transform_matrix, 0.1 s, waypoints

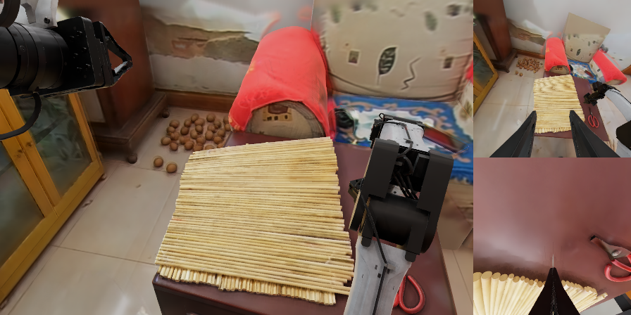R 442 -293 36, -5 2 -100, -87 -49 3, 1. L 258 142 462, 89 -14 -44, -2 -96 26, 50. Camera -97 -87 631, 76 14 -63, 18 -98 0
right matrix: 0.489 -0.871 -0.047 0.442 -0.871 -0.491 0.021 -0.293 -0.041 0.030 -0.999 0.036; gripper: 0.001
left matrix: 0.459 -0.025 0.888 0.258 0.222 -0.965 -0.141 0.142 0.861 0.262 -0.437 0.462; gripper: 0.050

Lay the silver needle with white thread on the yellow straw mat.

right matrix: 0.789 -0.614 -0.014 0.430 -0.614 -0.789 0.000 -0.230 -0.011 0.009 -1.000 0.068; gripper: 0.000
left matrix: 0.466 -0.018 0.885 0.258 0.218 -0.967 -0.135 0.141 0.858 0.256 -0.446 0.462
